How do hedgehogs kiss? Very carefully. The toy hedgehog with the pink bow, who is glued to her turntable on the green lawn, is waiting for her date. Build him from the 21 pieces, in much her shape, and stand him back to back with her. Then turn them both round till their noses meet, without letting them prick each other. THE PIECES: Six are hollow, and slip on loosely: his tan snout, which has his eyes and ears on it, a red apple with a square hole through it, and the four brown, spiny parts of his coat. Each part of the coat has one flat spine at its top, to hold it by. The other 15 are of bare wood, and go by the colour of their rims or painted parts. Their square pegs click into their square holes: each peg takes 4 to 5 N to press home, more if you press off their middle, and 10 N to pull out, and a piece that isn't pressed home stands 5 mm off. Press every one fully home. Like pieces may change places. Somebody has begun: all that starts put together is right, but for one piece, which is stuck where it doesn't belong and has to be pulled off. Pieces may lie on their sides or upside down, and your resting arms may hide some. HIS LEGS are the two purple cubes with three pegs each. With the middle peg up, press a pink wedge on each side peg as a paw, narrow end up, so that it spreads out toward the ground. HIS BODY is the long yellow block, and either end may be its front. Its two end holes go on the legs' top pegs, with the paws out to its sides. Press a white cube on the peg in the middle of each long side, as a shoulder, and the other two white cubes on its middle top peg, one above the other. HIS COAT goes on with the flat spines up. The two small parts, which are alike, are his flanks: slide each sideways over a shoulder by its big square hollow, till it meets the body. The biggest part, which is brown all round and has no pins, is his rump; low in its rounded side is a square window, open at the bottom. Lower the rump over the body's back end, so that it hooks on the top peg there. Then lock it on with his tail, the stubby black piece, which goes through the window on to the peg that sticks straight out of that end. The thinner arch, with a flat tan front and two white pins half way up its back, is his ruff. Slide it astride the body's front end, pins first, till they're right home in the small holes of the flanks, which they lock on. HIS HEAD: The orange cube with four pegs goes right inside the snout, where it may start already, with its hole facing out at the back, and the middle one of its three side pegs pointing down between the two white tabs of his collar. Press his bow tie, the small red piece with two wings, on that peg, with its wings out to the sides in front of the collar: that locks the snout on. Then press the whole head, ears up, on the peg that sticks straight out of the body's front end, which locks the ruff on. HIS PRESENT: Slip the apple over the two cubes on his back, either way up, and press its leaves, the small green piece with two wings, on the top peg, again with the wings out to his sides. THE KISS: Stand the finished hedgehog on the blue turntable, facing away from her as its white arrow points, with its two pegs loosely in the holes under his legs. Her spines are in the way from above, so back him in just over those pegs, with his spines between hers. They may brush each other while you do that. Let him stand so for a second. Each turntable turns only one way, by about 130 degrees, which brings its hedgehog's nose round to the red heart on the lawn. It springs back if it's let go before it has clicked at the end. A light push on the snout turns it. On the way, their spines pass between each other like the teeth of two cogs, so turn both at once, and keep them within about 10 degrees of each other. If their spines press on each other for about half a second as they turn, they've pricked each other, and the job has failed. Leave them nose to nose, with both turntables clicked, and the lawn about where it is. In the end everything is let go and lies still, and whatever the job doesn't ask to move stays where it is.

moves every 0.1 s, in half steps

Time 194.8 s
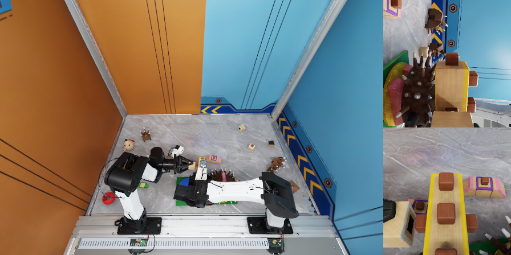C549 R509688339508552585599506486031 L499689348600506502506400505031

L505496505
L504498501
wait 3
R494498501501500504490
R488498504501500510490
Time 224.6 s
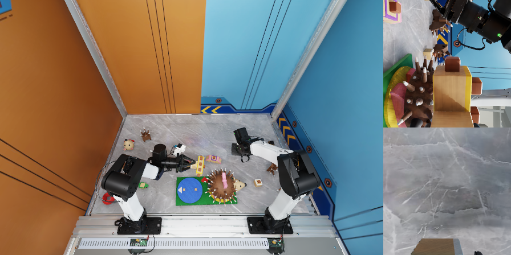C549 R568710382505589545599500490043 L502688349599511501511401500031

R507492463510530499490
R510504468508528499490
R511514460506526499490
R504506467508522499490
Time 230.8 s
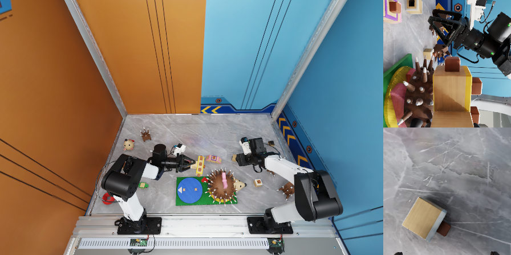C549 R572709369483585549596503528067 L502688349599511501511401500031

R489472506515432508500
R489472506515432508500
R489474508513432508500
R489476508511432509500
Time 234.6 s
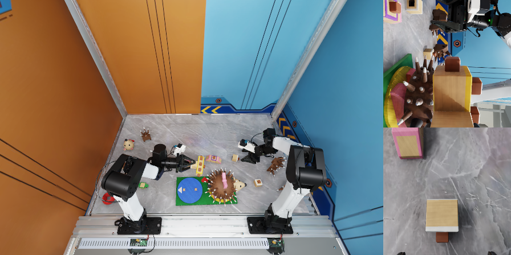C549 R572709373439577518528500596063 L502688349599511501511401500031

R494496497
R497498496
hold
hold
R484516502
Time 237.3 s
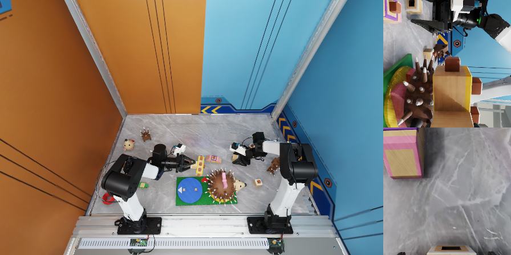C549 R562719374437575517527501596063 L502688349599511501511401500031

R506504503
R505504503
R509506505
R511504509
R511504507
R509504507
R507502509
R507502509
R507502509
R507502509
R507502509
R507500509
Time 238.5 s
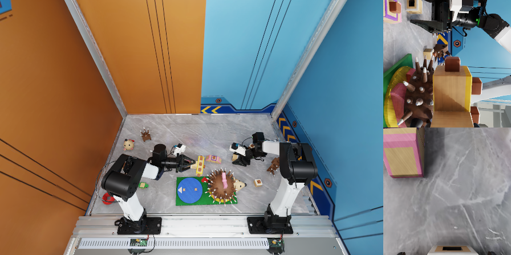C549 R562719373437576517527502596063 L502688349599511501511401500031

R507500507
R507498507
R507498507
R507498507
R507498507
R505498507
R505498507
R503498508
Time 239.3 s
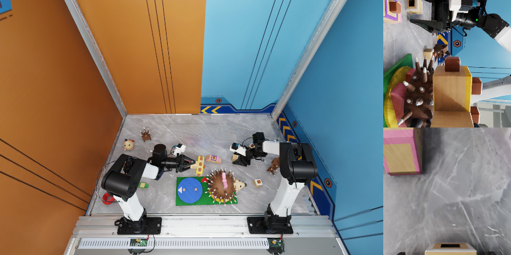C549 R563719374437576517528502596063 L502688349599511501511401500031

R503498506
R503498506
R501498506
R501496506
R501498506
R501498506
R501498506
R501498506
R501498506
R501498504
R501498504
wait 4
R500500500500500500460
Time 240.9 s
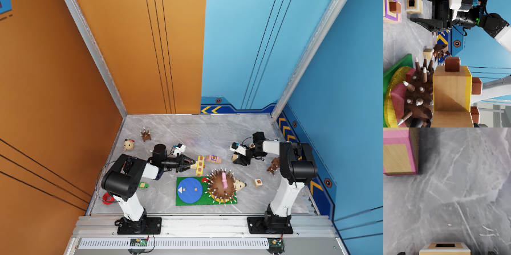C549 R563719374438576518528501596053 L502688349599511501511401500031

R500500500500500500460
R500500500500500500460
R500500500500500500470
R500498500500500500470
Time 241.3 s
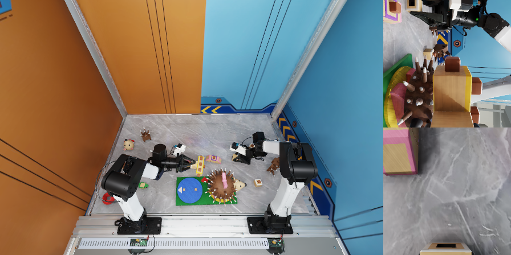C549 R563719374438576518528501596031 L502688349599511501511401500031

R500498500500500500470
R500468498 L503486494490498499490
R500438498 L505472489480494499490
R500430498 L505466489477494497490
R487414482496496503490 L506464487473492498490
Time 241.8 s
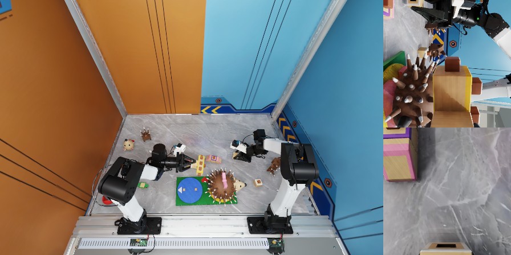C549 R563714376438576518528500596031 L503684348599510502510401506031

R477412463488492504490 L507470489467490498490
R469414452482490504490 L505472489466490499490
R455420437478488505490 L505470489466490499490
R443426425477488507490 L505470489464488499490
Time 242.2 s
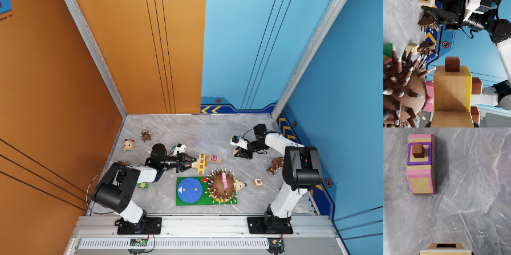C549 R560703372437577512525506597031 L504679346600509504508402518031

R443432421477488507490 L505474489464488499490
R443432421477490509490 L504474487462488499490
R443428425477490511490 L505474491462488499490
R444430429479490511490 L503476492462490501490
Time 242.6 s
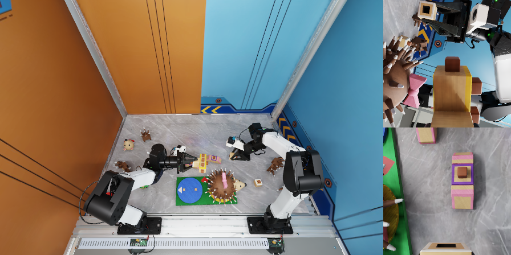C549 R552696363437577500520516597031 L505673344599508507505405532031

R442426427478490513490 L501488496470492502490
R441424425477490511490 L500498500480494501490
R441422423478492513490 L503502504486494502490
R441418421478492513490 L503502504492496501490
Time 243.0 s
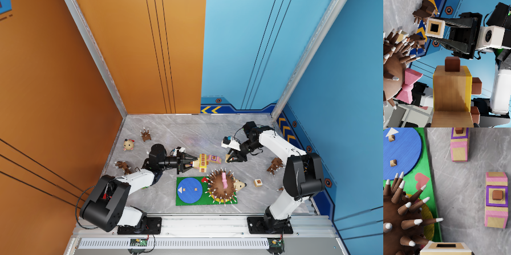C549 R544688355435575490514525596031 L505672343599509508505409540031

R443418419476492513490 L502500502494496501490
R443420423475492511490
R438428430477492511490
R439436440478492513490
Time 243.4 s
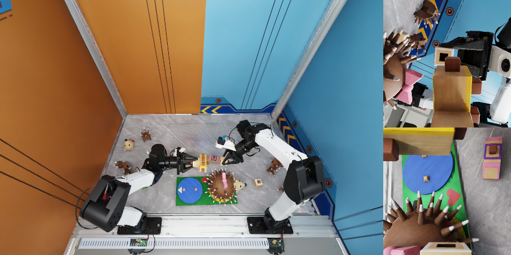C549 R535680347434573480509534594031 L505672343599509509505409542031

R445442449482494513490
R452450458484494512490
R467462466485496510490
R470472472487498508490
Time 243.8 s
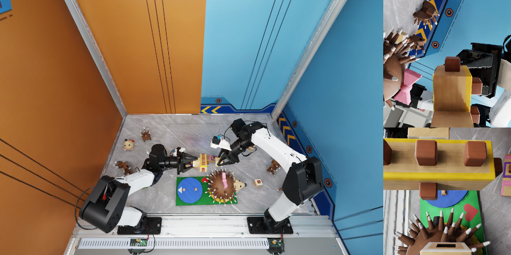C549 R529675343433570475505538592031 L505672344599509510504410542031

R471480478489498508490
R469484482491498507490
R468484486493498507490
R470484490495498509490
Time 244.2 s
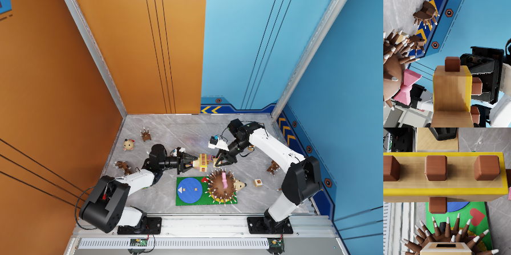C549 R526674342433569473505541591031 L505672344599509510504410543031

R475484491497498508490
R485490494497500506490
R493494495
R495496495497500505490
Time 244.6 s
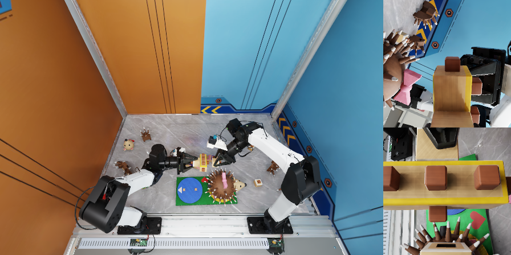C549 R525674342433569473506541591031 L505672344599509510504410543031

R495494493
R493494491
R493494491
R495494493
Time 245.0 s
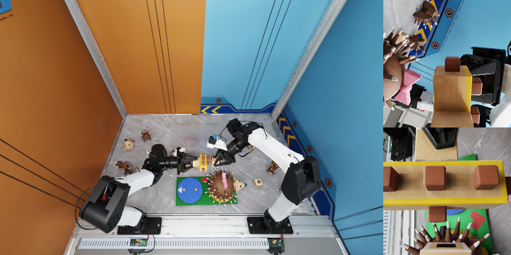C549 R525674342433569473506542591031 L505672344599509510504410543031

R495494493
R495494493
R493494491
R493494491
R495494493
R495494493
R495494493
R495494493
R495494493
R491492491
R485492490
R486492490
R487492492
R491492491
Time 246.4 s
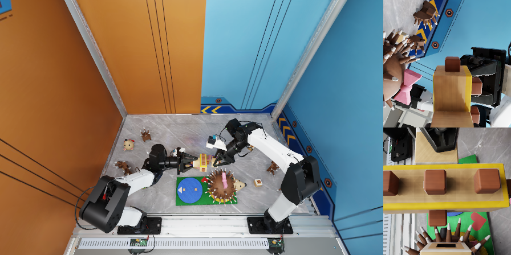C549 R524674342433569473507542590031 L505672344599509510504410543031

R491492491
R491492491
R493492491
R493492491
R493492491
R493492491
R493492491
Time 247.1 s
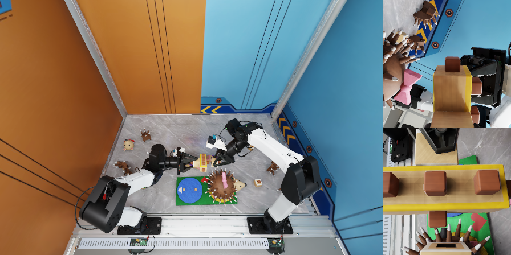C549 R524674342433569473506542590031 L505672344599509510504410543031

R493492493
R495494495
R497496496
R499496496
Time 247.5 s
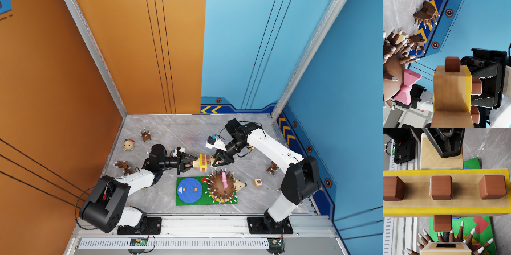C549 R523673341432568472505543590031 L505672344599509510504410543031

R500496498
R500496498
R500496498
R500498498
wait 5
R494498497
R488498498
R490498497
R494498501
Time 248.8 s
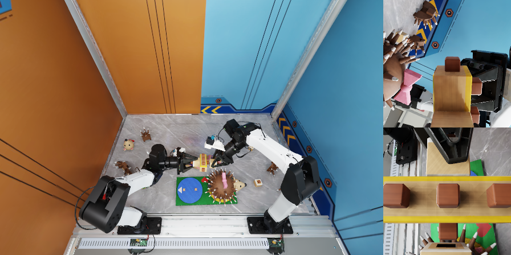C549 R522673340432567471504543590031 L505672344599509510504410543031

hold
hold
hold
R497498505
R495498505
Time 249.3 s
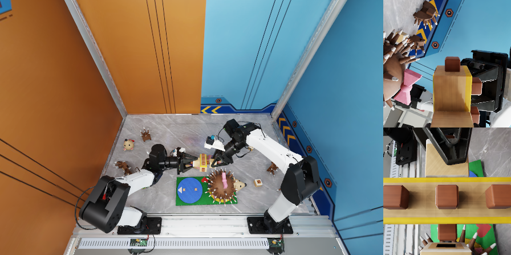C549 R522673340432567471505543590031 L505672344599509510504410543031

R495498505
R495498505
R497498505
R497498505
R497498505
R497498505
R496500503
R498500502
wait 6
R496502503
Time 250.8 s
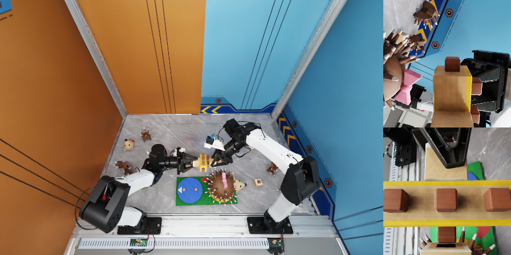C549 R521673341431567472505543590031 L505672344599509510504410543031

R496502503
R490502503
R486504504
R488504504
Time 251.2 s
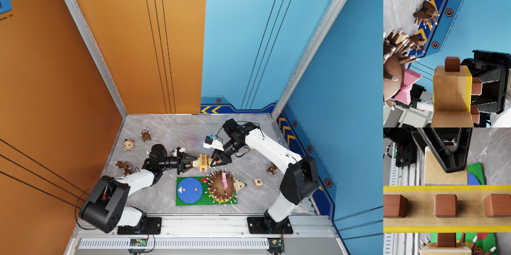C549 R520673341432567471504543590031 L505672343599509510504410542031

R492502503
R498502502
hold
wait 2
R476490503505496507490 L505500493500504500490
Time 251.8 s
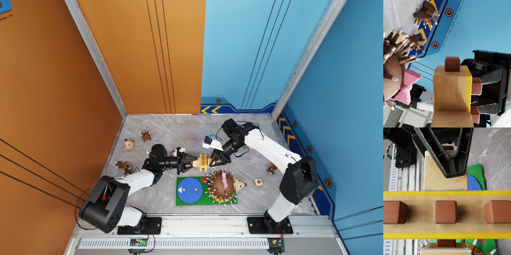C549 R519673341431567471505543590031 L505672343599509510504410542031

R454478506508492517490 L510498486502508500490
R444470506509490523490 L514496482502510498490
R436462507512488529490 L517494479502512498490
R443460508512490531490 L517494479502512498490
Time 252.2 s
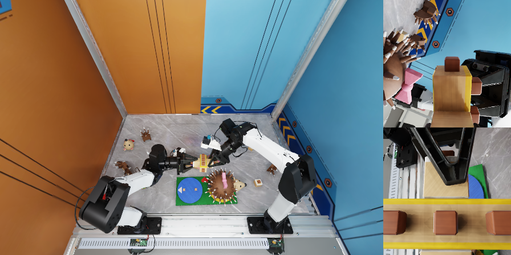C549 R518673340433568470504544590031 L505672343599509509505410542031

R445460509514490530490 L518492481502512498490
R445460509514490530490 L518492481502512498490
R445460509514490530490 L518492481502512498490
R463472507509492521490 L513494488502508498490
R477480507508496513490 L509496493500506500490
R481484507506496511490 L507496495500504500490
R492490503505498507490 L504498497
R500496502502500502490 L502498502500500500490
R506500501502500500490 L500500502
R512504500499502496490 L499500504
R516506500499502494490 L499500506500498500490
R516506500499502494490 L499500506
R508504501501500496490 L499500504
R502502502502500500490 L501500504
R496498503
L501500504
R499498504 L501500504
L501500504
L501500504
hold
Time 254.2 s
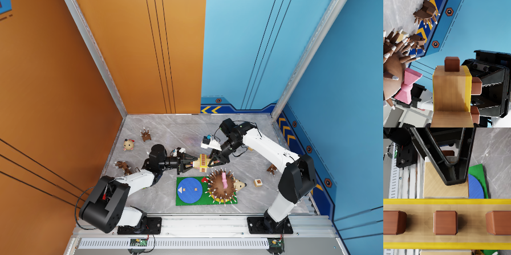C549 R518673340433568470504544590031 L505672343599509509505409542031

hold
hold
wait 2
L500502502498500500526
L500502502498500500526
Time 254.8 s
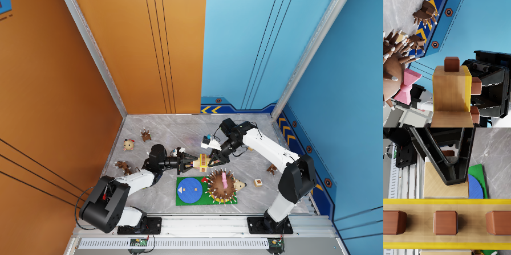C549 R518672341433568471505544590031 L505672343599509510504409542044

L500502502498500500522
hold
R502504498
R502504498
R502502498 L478498499
R501502496 L455496496500500500500
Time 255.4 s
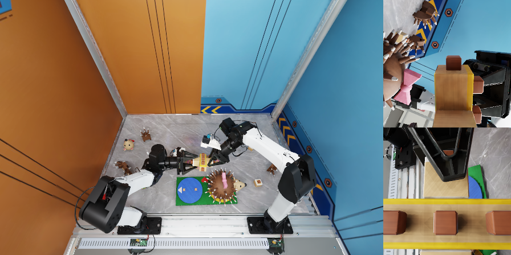C549 R518672341433568471506544590031 L504672344599509510504409542056

R501502496 L438494492
R501502496 L431494485
R525516509506502499490 L455502478498508500500
R549530522512506496490 L476510475496510501500
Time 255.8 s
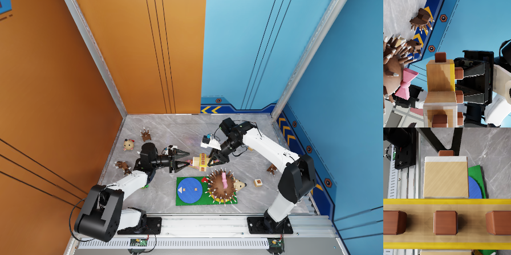C549 R518673342432568472506543590031 L495669345599508513502408540056

R564540528514508496490 L493514475494510501500
R575540534518510496490 L495510480496508501500
R575534534524508497490 L494508485496506501500
R575532532526508497490 L494506487
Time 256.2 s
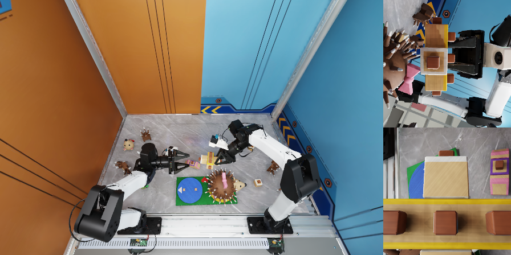C549 R529681348432571480515539591031 L495670344599508511503409541056

R577534532528508496490 L494506489
R577536532525508495490 L494506489
R575538534525506495490 L495504491
R575538534525506495490 L495506491
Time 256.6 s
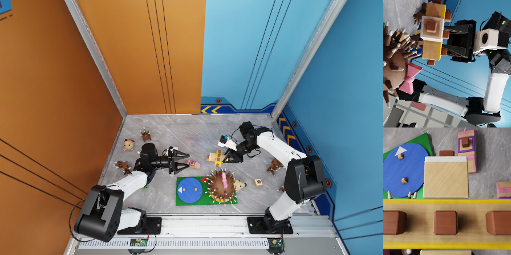C549 R541687354433574491522531592031 L495670343599509511503409541056

R577540534525506495490 L495504491
R577540532525506495490 L495504491
R575540534525506493490 L495504491
R575542532525508493490 L495504491
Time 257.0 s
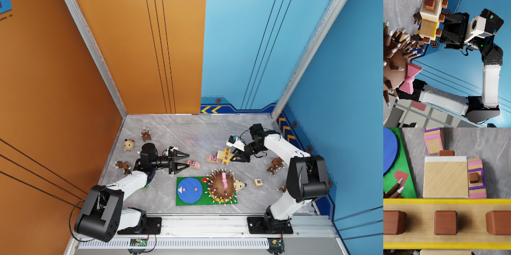C549 R553693361434575503529521593031 L495670343599509510504409541056

R573544533523508493490 L495504491
R575550532521508493490 L495504493
R573552534521508493490 L495502493
R571556533519506491490 L497502494
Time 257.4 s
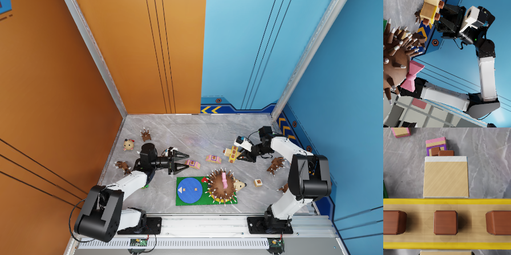C549 R564700366437576515537512592031 L495670343599509509504409542056

R549544520515502492490 L497502496
R536546513513502492490
R527548506513502494490
R525556505509504495490
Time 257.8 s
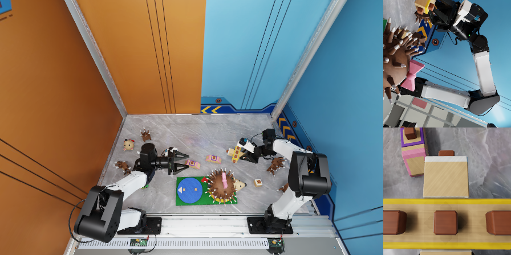C549 R570706369439576522539505592031 L494670342599509509504409542056

R527552504507506495490
R523542507509504495490
R516534502508502497490
R512532498
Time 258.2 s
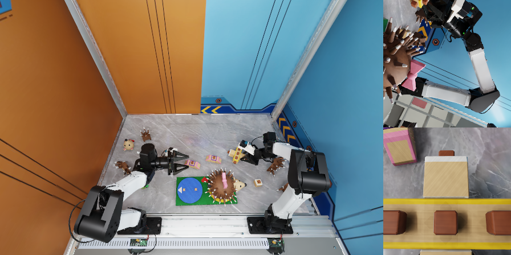C549 R572710371440576526542502591031 L494671342599509509504409542056

R507532495
R505532491
R505530489
R505530489
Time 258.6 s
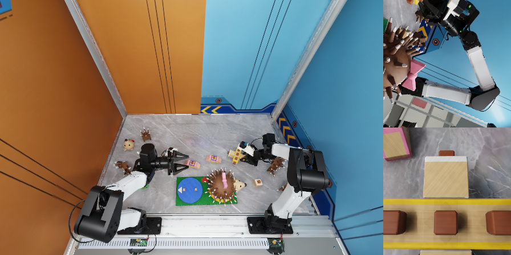C549 R572714372440576527542501591031 L494671342599509509504409542056

R505524489
R505518489
R504514487
R504514485
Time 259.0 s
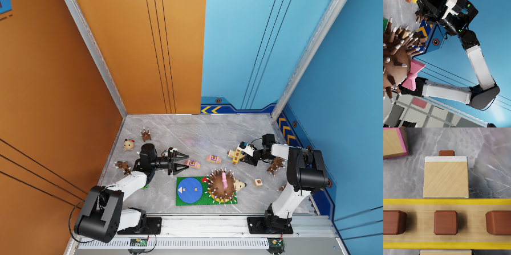C549 R572715372440576527542500591031 L494671342599509509504409542056

R504514485
R504514483
R504514483
R504514483
R504514483
R504512485
R504510487
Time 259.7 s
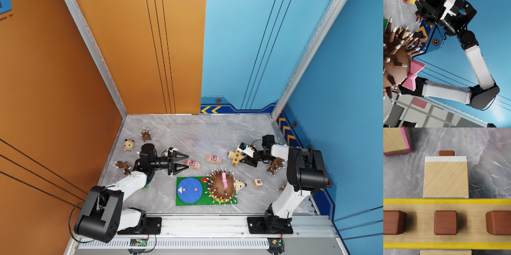C549 R572716371440576527542501591031 L494671342599509509504409542056

R505506493
R503504495
R503504495
R503504495
R503504495
R503504495
R503504495
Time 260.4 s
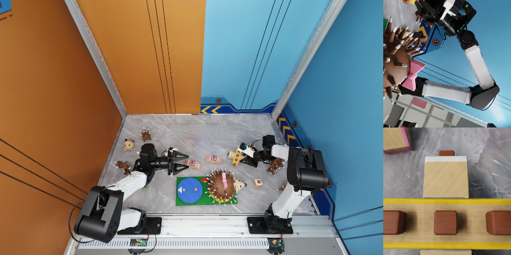C549 R573716371440576527542501591031 L494671342599509509504409542056

R501504496
R499502496
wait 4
R500506498
R500512498
R500514500
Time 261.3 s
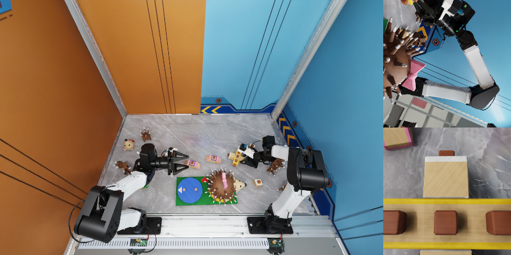C549 R573717370441576526542501591031 L494671342599509509504409542056

R500516502
R501514504
R501510504
R501506506
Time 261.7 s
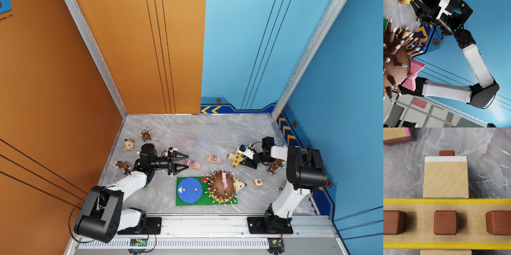C549 R573719370441576526541502591031 L494671342599509509504409542056

R501502504
R501502504
R501502504
R501502504
R501502504
R501502504
R501502504
R501502504
hold
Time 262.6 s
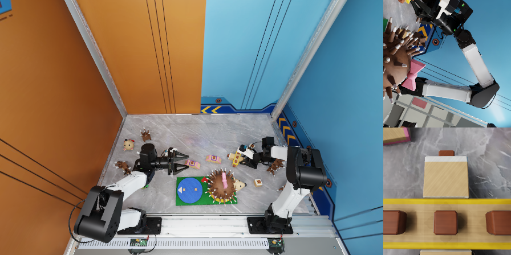C549 R573719370441576526541501591031 L494671342599509509504409542056

hold
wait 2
R500502500500502498526
R500502500500502498526
R500502500500502498522
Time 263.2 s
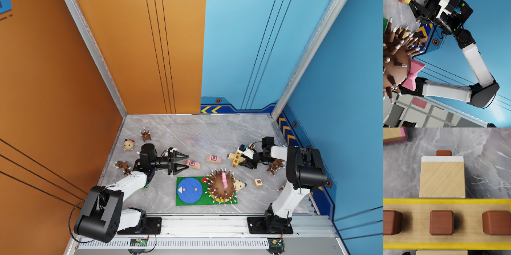C549 R573719371441576527541500591055 L494671342599509509504409542056

R499502496
R499500494
R499500492
R516466488498500502500
R532434480499500504500
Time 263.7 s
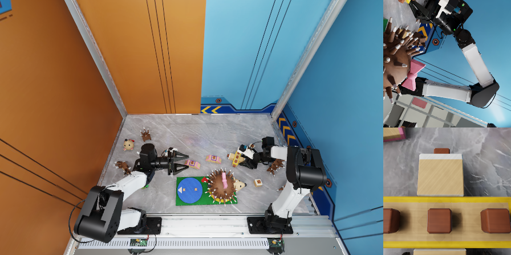C549 R574719370442577527542500591055 L494671342599509509504409542056

R547410477495502497500
R552392485494504489500
R541404507487506478500
R535428519476510469500
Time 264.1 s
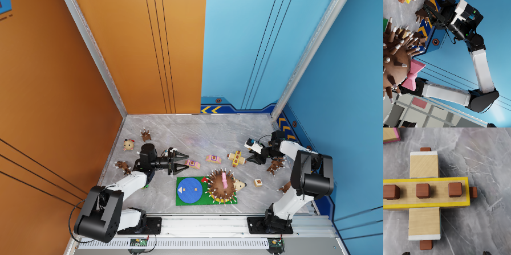C549 R583706373448580529546498589055 L494671342599509509504409542056

R533454532469516464500
R531472536462520461500
R535488534458524459505
R539488535458526457505
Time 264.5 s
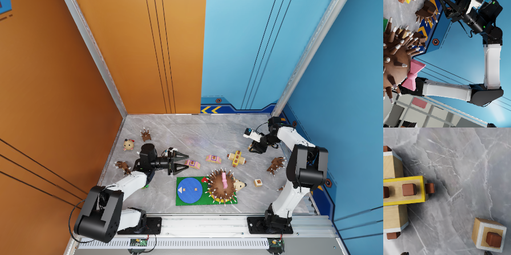C549 R587701384466592522552499585058 L494671342599509509504409542056

R541478535462526457500
R538472529464524460500
R530476512470520470500
R526492498470518472500
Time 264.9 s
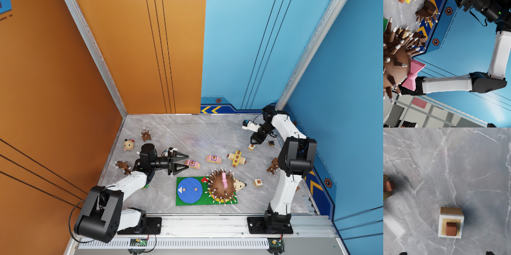C549 R592698394485598514560498580060 L494671342599509509504409542056

R523506491470518472500
R517510494472516473500
R513506492479512479500
R508504485484508486500
